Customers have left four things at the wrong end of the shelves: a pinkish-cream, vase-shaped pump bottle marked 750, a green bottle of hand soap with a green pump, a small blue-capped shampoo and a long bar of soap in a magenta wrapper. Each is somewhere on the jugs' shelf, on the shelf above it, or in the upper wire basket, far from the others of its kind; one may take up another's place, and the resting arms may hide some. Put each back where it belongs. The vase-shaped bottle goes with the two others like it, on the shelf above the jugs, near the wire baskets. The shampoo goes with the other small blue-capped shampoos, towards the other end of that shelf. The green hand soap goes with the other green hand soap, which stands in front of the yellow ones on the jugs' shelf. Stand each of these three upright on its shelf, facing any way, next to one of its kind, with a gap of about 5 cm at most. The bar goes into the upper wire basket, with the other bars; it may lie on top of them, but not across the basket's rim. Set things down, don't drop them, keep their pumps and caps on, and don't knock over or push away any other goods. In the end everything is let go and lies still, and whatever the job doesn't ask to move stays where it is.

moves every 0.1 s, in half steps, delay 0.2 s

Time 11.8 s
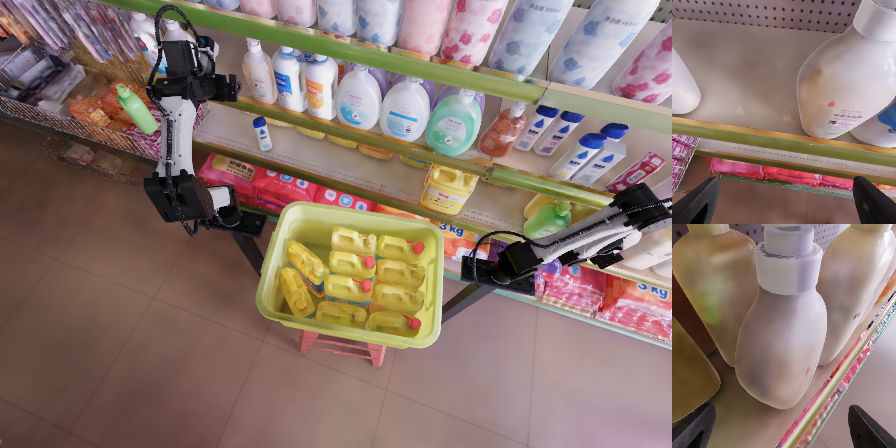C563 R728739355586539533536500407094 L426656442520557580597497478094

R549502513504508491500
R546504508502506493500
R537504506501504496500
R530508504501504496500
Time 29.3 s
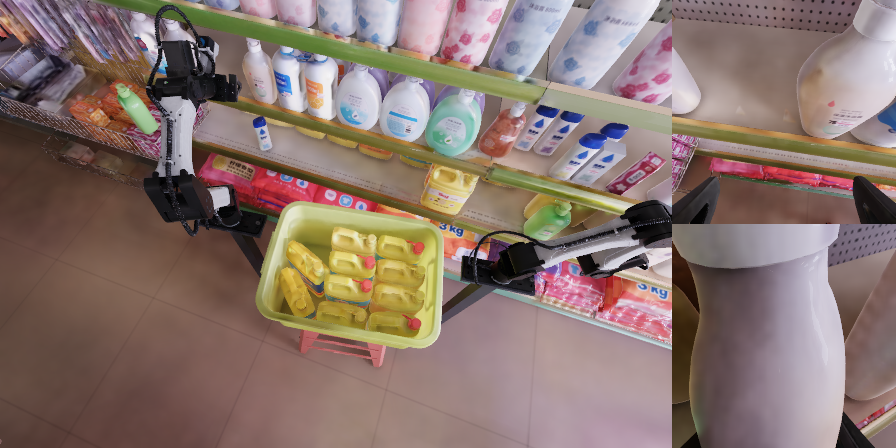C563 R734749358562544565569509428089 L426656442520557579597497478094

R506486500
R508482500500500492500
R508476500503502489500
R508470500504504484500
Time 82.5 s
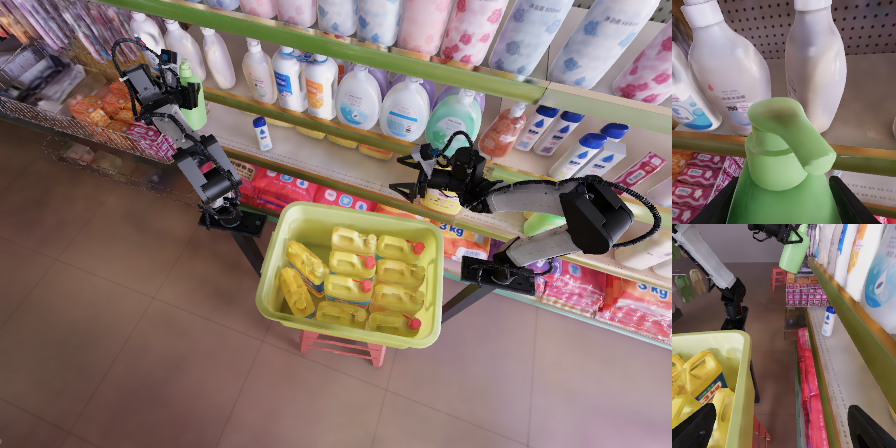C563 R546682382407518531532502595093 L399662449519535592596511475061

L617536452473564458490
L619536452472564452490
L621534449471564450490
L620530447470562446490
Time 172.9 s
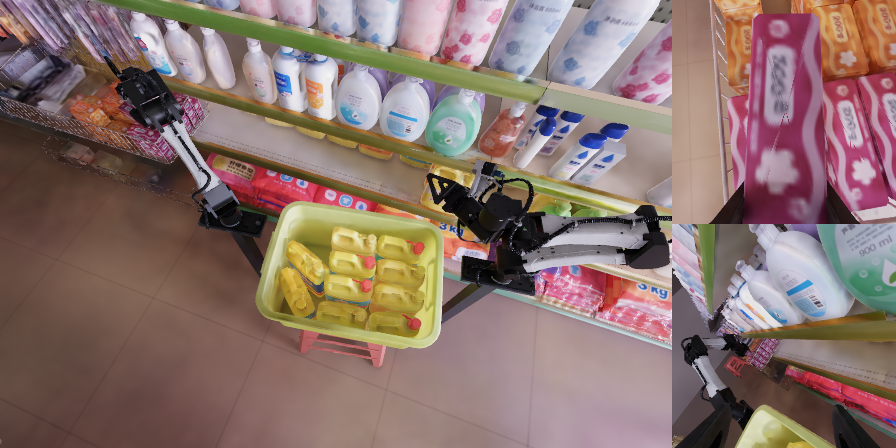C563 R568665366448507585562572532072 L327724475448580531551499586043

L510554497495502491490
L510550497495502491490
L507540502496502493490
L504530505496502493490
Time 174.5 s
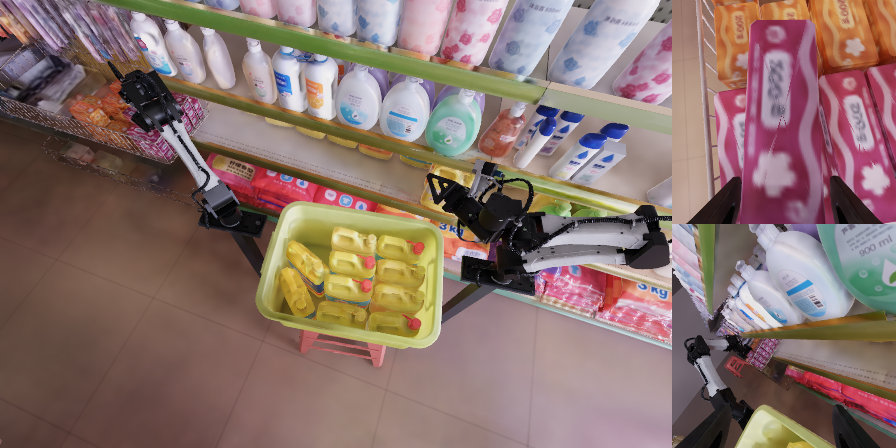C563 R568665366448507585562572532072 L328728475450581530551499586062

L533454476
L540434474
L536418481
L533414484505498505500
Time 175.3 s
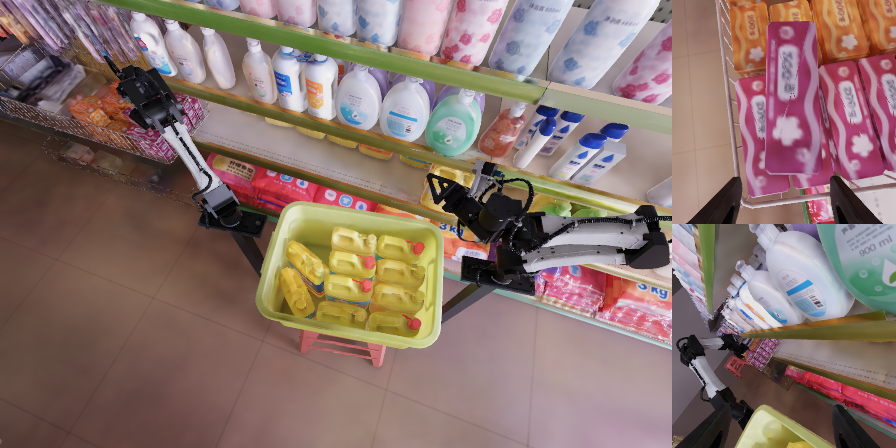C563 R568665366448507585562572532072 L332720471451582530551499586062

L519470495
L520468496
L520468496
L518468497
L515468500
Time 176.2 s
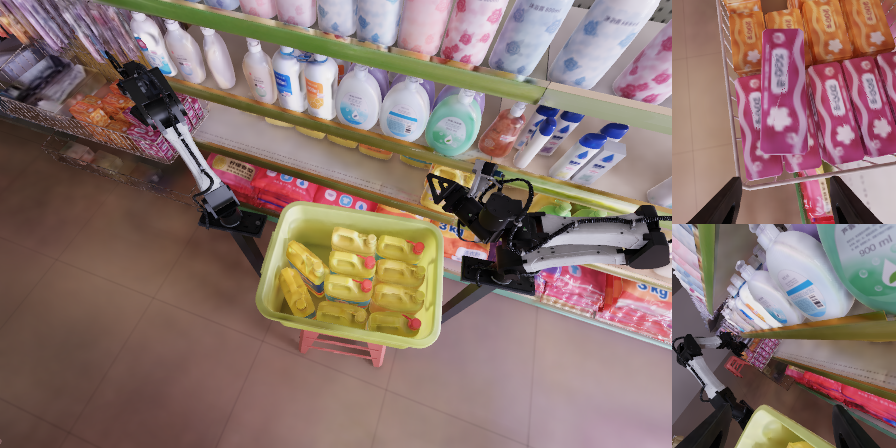C563 R568665366448507585562572532072 L335715471451581532552497586062

L497504497
L498504499
L498504499
hold
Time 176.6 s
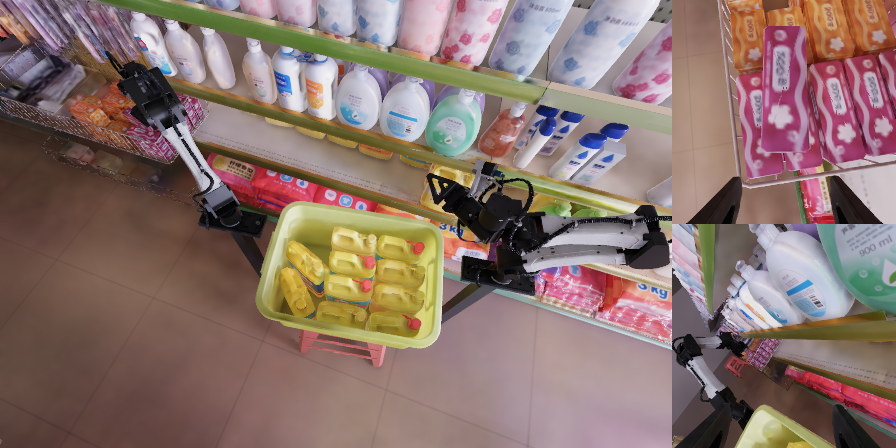C563 R568665366448507585562572532072 L335716470451581531551498586062

hold
hold
hold
hold
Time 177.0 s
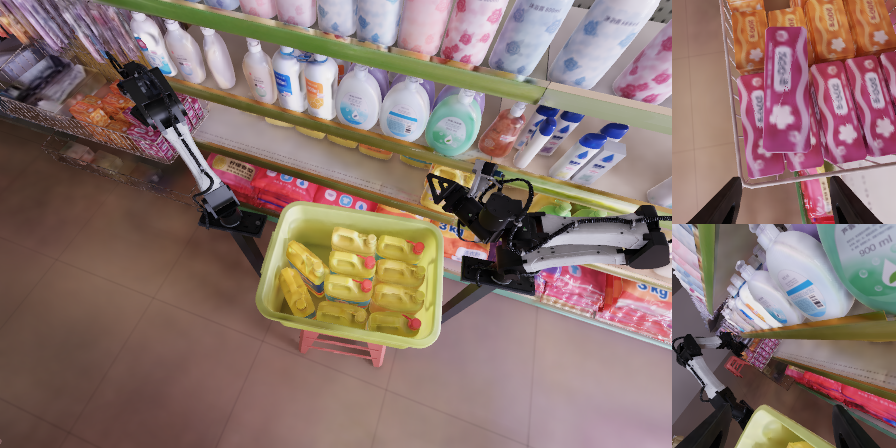C563 R568665366448507585562572532072 L335716470450581531551498586062

hold
hold
hold
hold
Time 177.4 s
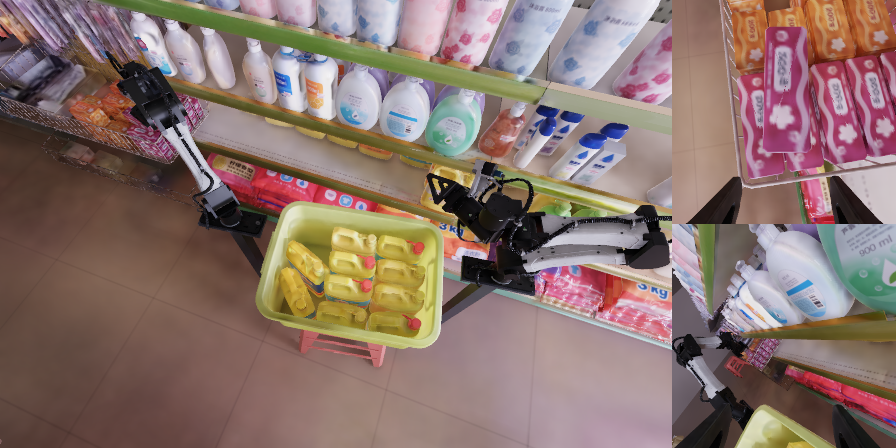C563 R568665366448507585562572532072 L335716470450581531551498586062

hold
hold
hold
hold
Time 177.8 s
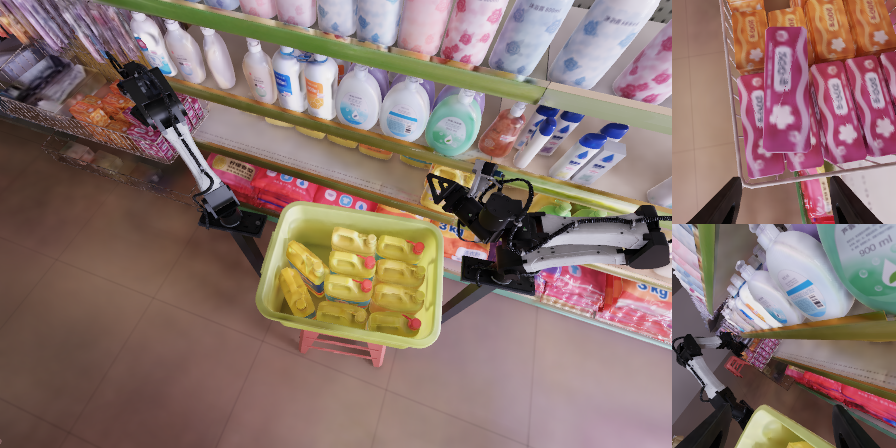C563 R568665366448507585562572532072 L335716470450581531551498586062

done
